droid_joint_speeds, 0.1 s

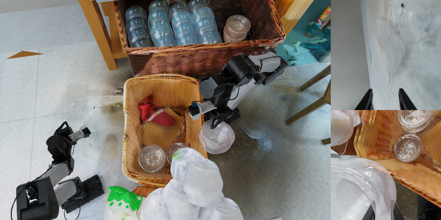R joints 92 62 90 -90 -24 18, -75 -211 332, -42 41 -81, 87 -6 -49, 22. L joints -12 70 6 41 0 90, 308 335 89, 90 -19 -40, -39 8 -92, 39. Camera -210 61 1079, 33 -18 -92, -48 -88 0

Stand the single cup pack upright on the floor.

[0.67, -0.01, -0.22, 0.04, 0.08, -0.09, 1.00, 0.00, 0.00, 0.00, 0.00, 0.00, 0.00, 0.58]
